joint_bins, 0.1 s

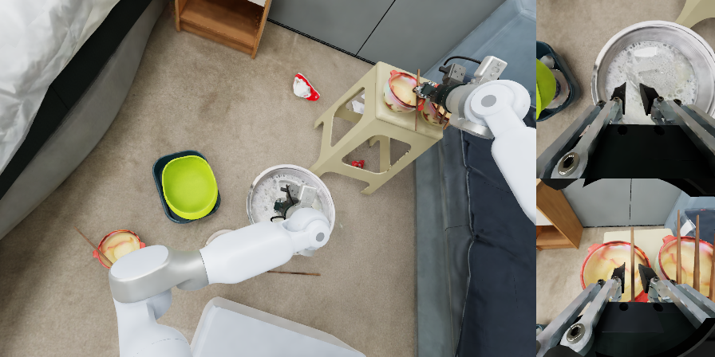R joints 33 79 -68 41 120 -35 33, 875 -95 539, 74 3 -67, 4 -100 0, 25. L joints 29 -60 28 -95 -98 25 -74, 530 128 201, 50 8 -86, 17 -99 0, 25. Camera 194 302 1025, 43 -11 -90, 29 -92 26

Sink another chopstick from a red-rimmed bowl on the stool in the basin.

128 128 128 128 128 129 129 24 136 139 124 116 126 119 124 65
